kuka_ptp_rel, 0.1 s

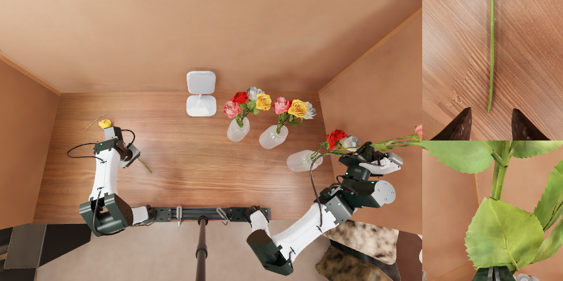R joints -54 71 75 -6 -24 2, 281 -546 453, 86 -51 -3, -52 -85 -8, 3. L joints 18 96 67 -62 1 -29, 270 337 112, -1 0 -100, 75 -67 -1, 33. Camera 149 -7 998, 24 -4 -97, 1 -100 4

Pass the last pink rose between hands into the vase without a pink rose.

R: PTP_REL {A1 -0.01, A2 -0.20, A3 -1.91, A4 1.65, A5 -0.01, A6 0.00}
R: GRIP(0.0)
L: PTP_REL {A1 0.11, A2 0.37, A3 -1.47, A4 1.87, A5 0.00, A6 0.12}
L: GRIP(33.7)
